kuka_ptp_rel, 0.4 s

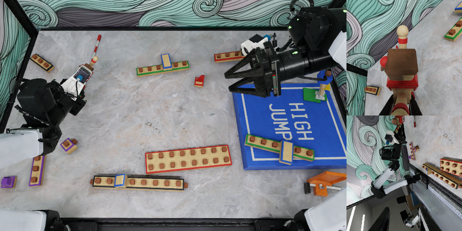R joints 6 102 94 -86 -70 11, 298 -119 289, -10 93 -34, -21 -36 -91, 41. L joints 3 89 30 35 7 44, 412 296 117, 91 -10 -40, -34 -74 -58, 21. Camera -3 7 717, 45 0 -89, 0 -100 0

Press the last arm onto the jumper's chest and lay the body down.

R: GRIP(41.8)
L: PTP_REL {A1 8.40, A2 2.40, A3 1.28, A4 -2.15, A5 5.82, A6 -3.03}
L: GRIP(8.0)
